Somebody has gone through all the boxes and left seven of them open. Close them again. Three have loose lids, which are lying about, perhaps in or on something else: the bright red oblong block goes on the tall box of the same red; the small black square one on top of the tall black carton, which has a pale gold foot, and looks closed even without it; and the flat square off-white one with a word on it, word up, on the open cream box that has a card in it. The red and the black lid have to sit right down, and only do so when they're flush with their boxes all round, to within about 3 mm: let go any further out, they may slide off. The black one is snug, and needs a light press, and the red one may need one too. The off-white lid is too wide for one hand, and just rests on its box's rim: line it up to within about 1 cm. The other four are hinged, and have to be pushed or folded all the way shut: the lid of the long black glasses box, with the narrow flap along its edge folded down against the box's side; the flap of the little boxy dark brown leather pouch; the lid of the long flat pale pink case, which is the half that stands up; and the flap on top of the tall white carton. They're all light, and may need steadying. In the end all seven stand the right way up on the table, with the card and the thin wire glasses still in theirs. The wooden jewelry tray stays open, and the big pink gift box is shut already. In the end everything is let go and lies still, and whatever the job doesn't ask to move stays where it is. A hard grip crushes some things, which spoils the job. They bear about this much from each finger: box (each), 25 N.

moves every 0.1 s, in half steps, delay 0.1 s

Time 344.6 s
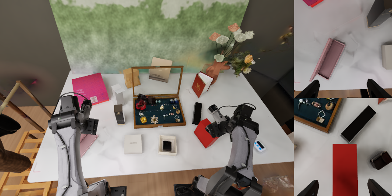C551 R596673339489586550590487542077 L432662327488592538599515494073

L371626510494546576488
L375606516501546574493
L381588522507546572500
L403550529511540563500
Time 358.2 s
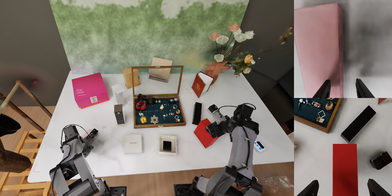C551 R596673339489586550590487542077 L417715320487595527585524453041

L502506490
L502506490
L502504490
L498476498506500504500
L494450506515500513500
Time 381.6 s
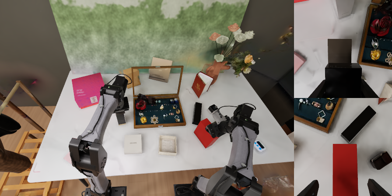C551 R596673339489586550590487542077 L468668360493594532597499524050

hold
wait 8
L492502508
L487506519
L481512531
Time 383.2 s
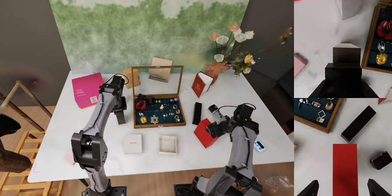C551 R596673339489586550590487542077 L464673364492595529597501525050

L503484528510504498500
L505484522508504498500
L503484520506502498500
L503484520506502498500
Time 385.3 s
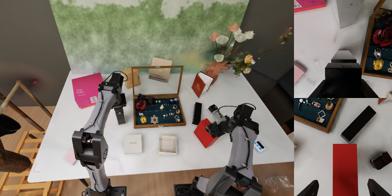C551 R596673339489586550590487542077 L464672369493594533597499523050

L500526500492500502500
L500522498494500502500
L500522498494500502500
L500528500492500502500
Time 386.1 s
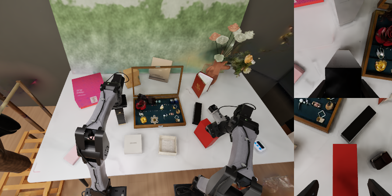C551 R596673339489586550590487542077 L464676370493595530597500523050

L498516496494498502500
L498516496
L498516496494500502500
L498516494
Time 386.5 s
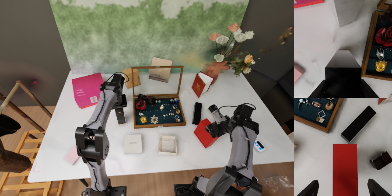C551 R596673339489586550590487542077 L464676371493595530597500523050

L500516494
L500516494
L500516494
L500514494
L500514494
L500514494494500502524
L500514494494500502524
L500506492496500500514
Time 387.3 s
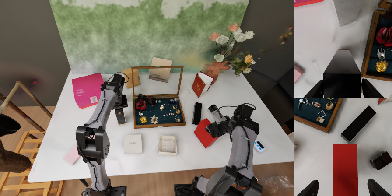C551 R596673339489586550590487542077 L464678371493596528597501523066

L500486490
L500480490
L500480490
L499452486512500499500
L499422482520500499500
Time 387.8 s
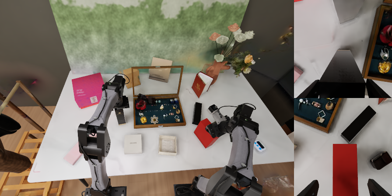C551 R596673339489586550590487542077 L464680371493596526597501523073

L499408484526500497500
L499414486524500497500
L498440490518500499500
L500462494510500498500
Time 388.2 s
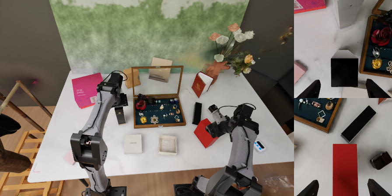C551 R596673339489586550590487542077 L464668368494593536597497523073

L500480498
L500488500
L502486502
L502486502
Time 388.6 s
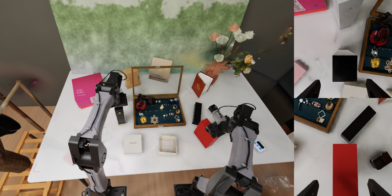C551 R596673339489586550590487542077 L464666367494592538597497523073

L500486502
L500486502
L502486502
L502486502
L500488504
L500490504
L500492504
L502494504
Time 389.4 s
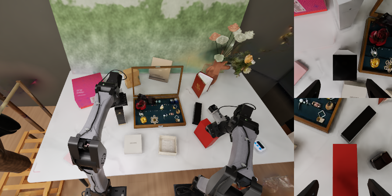C551 R596673339489586550590487542077 L463665367494592538597496523073

L500494504
L500496504
L500496502
hold
hold
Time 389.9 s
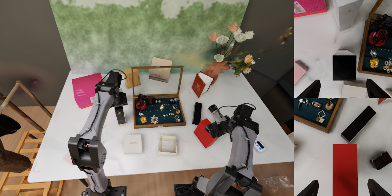C551 R596673339489586550590487542077 L464665367494592539597496523073

hold
R480482495504500498500 L499472480506500500500
R460466490508500494500 L498446458512500499500
R425466486506500496500 L499452432510508498500
R397472481502504500500 L498480414502518500500
R375512476486510507495 L500542420494544506500
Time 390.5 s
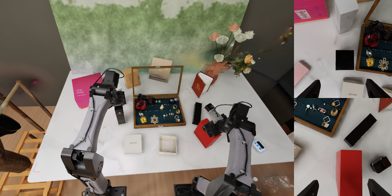C551 R588669340489584553587483546077 L463654361496588548597493522073

R369546472469516515495 L505586440492568510500
R369574470457524516495 L510606458496586508495
R373584470451530516495 L511598472506594506495
R375586474451534514495 L517586479514602501495
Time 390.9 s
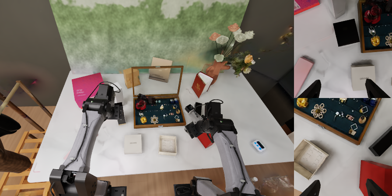C551 R562673337481588543586494551071 L462664347505590543600497495070

R377582474455534514495 L521578479516606497495
R375574476461536514495 L523580477516608495495
R371566482465536514495 L525588471514608493495
R364562492469536517495 L526588461514610491495
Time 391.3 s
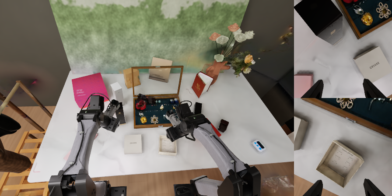C551 R539686331477595520588512545064 L461677341524589538587497451064

R360560497473536519495 L526586457515610489495
R368546504479534523495 L526588453513608487495
R373534508483530525495 L527596445507608484495
R399516515489526524495 L525592441503600484495
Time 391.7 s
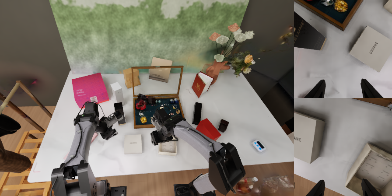C551 R519699326474597505592523533057 L461687336541587528554502416057

R417506518495522520495 L525582437499590482495
R445494519499516516495 L525566437495572482500
R465490518502512510495 L525552439491554484500
R477488519504508508495 L525538447487534483500
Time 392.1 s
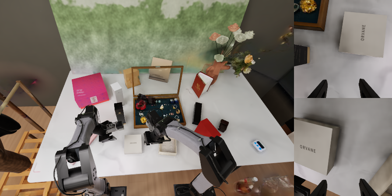C551 R510702326468595502592530524050 L461696333549586515517507402051

R481490517504506506495 L524530451485520483500
R483492515504504504495 L522526455481510483500
R485492513504502504495 L522526455479506483500
R487492511504502504495 L520526457477504483500
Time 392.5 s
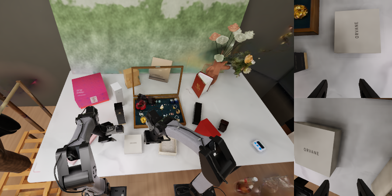C551 R508701327467594503592532522044 L461697332550585512506511401051

R492496506502500502495 L520526457477502483500
R496498504500500500495 L518522463479500487500
R498500502500500500495 L513510477486500491500
R500500500500500500495 L506500490494500496500
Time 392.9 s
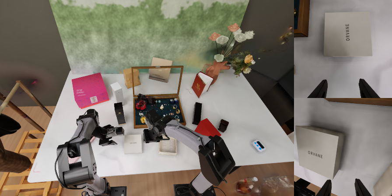C551 R507700329466594505592533521037 L463700328555583505505502400051

R502500498500500500495 L504500496
R502500498500500500495
R502500498500500500495
R502500498500500500495
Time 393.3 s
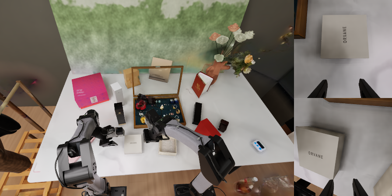C551 R507700329466594505592533521030 L464700327557582503505500400051

R502500498500500500495
R502502498500500500495
R502502498500500500495
R502502498500500500495
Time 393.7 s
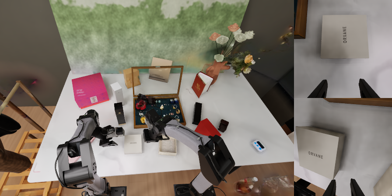C551 R507700329466594505592533521023 L464700327557582503505500400051

R502502496500500500495
R502502496500500500495
R502502496500500500495
R502502496498500498495
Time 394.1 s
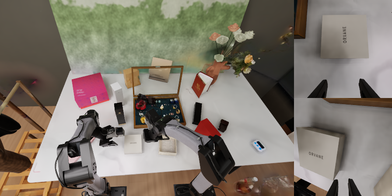C551 R507700329465594505592533521016 L464700327557582503505500400051

R502500496498500498495
R502500498500500500495
R502500498500500500495
R502500498500500500495
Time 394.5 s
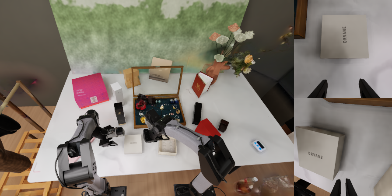C551 R507701329466594505592533521008 L464700327557582503505500400051

R500498498500500500495
hold
hold
hold
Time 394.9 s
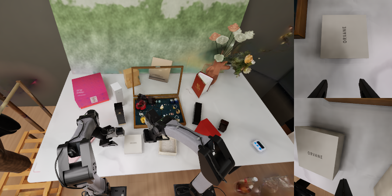C551 R507701329466594505592533521000 L464700327557582503505500400051

R494510502 L506514500
R490522504500500500508 L514526499
R482542507 L524546501
R475558511 L530556507
R477568513 L523556515506498502500
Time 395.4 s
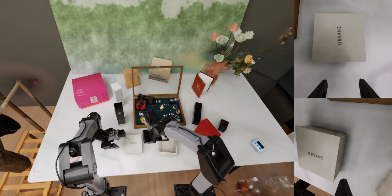C551 R505703328465594505592533522000 L466705324557582500505497400051

R481570511 L515550523510498500500
R487558511 L507542528512496501500
R487550511 L505536528512498501500
R491536512 L505522526510498500500
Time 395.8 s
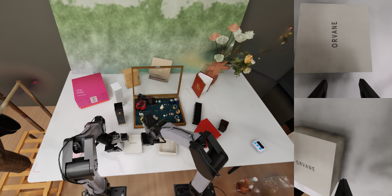C551 R503711328465594504592533522000 L469714323557582499505496400051

R493528512 L505508524510500500500
R498520510 L503500520510500500500
R500520508 L503498516508500500500
R500520506 L503498514506500500500
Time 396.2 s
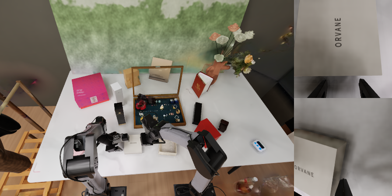C551 R502712329464593505591534522000 L469716325556583501505497400051

R502522504 L503498512506500500500
R502518504 L502498510
R502510504 L502498508
R502504504 L502498506
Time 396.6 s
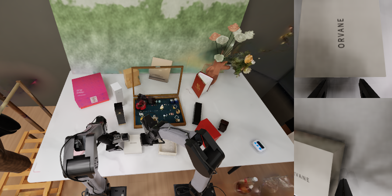C551 R502714329465594504592533521000 L469716326556583502505499400051

L500498502
L500498502
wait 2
R496500500 L506494502
R490500500 L510492502504500498500
R484498499 L518488505
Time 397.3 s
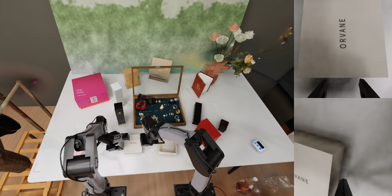C551 R502715329465594504592533521000 L470716326556583503505500400051

R476496501 L522486507506500498500
R470492503 L526482509508498498500
R468486508 L524478509510498498500
R471482511 L518482507506498498500
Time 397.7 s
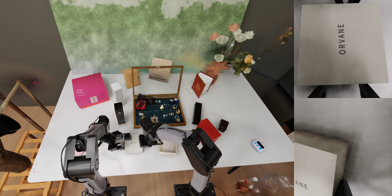C551 R501717328468595503593531521000 L472716326556583503505500400051

R473480511504500504500 L514488507
R474454509506498508500 L510478502
R469430511507496512500 L510466502
R472414507507496512500 L510444500502502498500
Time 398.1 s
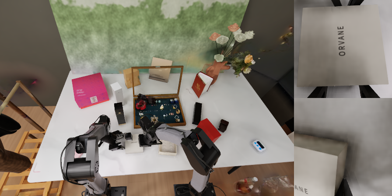C551 R501717329470595504594529519000 L473715327555583504506501400051

R474404505505496512500 L510424498498502498500
R474392501505496512500 L510408498
R476386499504494510500 L512404495496502496500
R478398495502494510500 L515416489494502494500
